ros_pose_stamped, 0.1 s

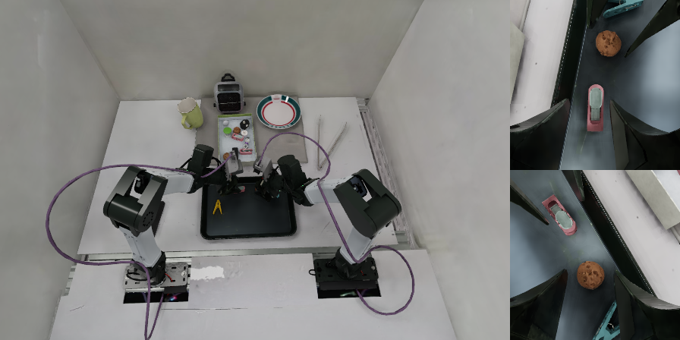R 301 -39 43, 40 73 -55, 88 -47 0, 50. L 311 44 46, 15 -85 -51, -99 -17 0, 41. Camera -160 4 969, 50 -2 -87, -3 -100 1
right_pose: {position: {x: 0.3007, y: -0.0388, z: 0.0428}, orientation: {x: -0.756, y: -0.452, z: -0.407, w: 0.241}}
right_gripper: {position: 0.0500}
left_pose: {position: {x: 0.3113, y: 0.0443, z: 0.0463}, orientation: {x: 0.664, y: -0.561, z: 0.378, w: 0.318}}
left_gripper: {position: 0.0413}

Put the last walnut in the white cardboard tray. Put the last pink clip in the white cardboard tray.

right_pose: {position: {x: 0.3018, y: -0.0379, z: 0.0316}, orientation: {x: -0.759, y: -0.450, z: -0.404, w: 0.240}}
right_gripper: {position: 0.0497}
left_pose: {position: {x: 0.3050, y: 0.0457, z: 0.0319}, orientation: {x: 0.670, y: -0.558, z: 0.371, w: 0.321}}
left_gripper: {position: 0.0404}
